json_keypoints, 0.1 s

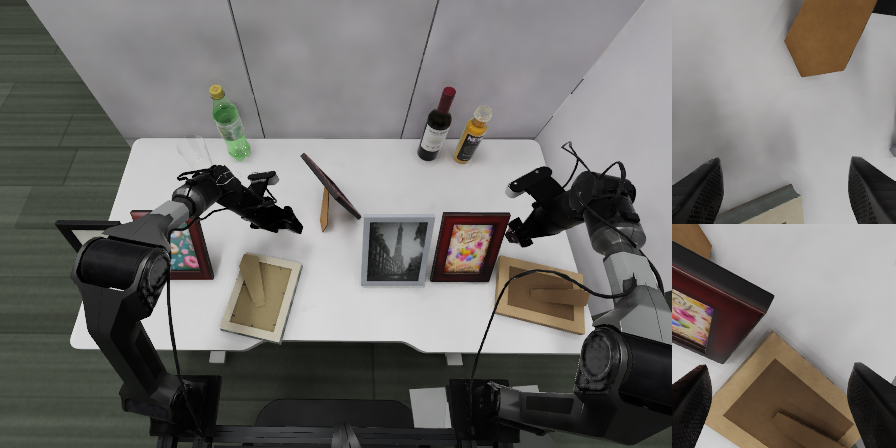R 332 -384 180, 22 1 -98, 49 -87 10, 73. L 366 126 85, -1 -52 -85, -25 -83 51, 66. Camera 3 -5 848, 44 2 -90, 3 -100 -1
{"right": {"points": [306.5, -385.1, 297.2, 309.9, -344.0, 175.3, 355.0, -424.6, 184.7]}, "left": {"points": [368.0, 188.7, 187.5, 355.4, 90.7, 106.9, 377.0, 162.0, 63.1]}}

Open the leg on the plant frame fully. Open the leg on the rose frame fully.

{"right": {"points": [300.9, -396.6, 286.2, 310.9, -355.2, 164.6, 337.8, -444.3, 172.4]}, "left": {"points": [345.5, 190.8, 204.1, 341.3, 99.6, 113.7, 348.9, 182.7, 75.9]}}
